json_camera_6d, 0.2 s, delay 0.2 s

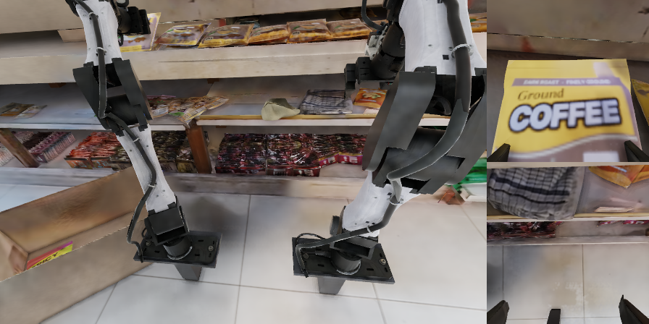R 305 -166 535, 14 35 93, 99 4 -16, 92. L -341 -429 693, 2 -38 93, 100 -6 -5, 80. Camera 736, -7 -75 -66
{"right": {"position": [0.305, -0.166, 0.535], "rotation": [0.089, -0.938, 0.335, 0.986, 0.036, -0.161], "gripper": 0.092}, "left": {"position": [-0.341, -0.429, 0.693], "rotation": [-0.076, -0.925, -0.373, 0.997, -0.061, -0.051], "gripper": 0.080}}

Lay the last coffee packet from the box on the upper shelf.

{"right": {"position": [0.305, -0.166, 0.535], "rotation": [0.089, -0.938, 0.335, 0.986, 0.036, -0.161], "gripper": 0.092}, "left": {"position": [-0.340, -0.433, 0.686], "rotation": [-0.070, -0.919, -0.388, 0.997, -0.052, -0.057], "gripper": 0.092}}
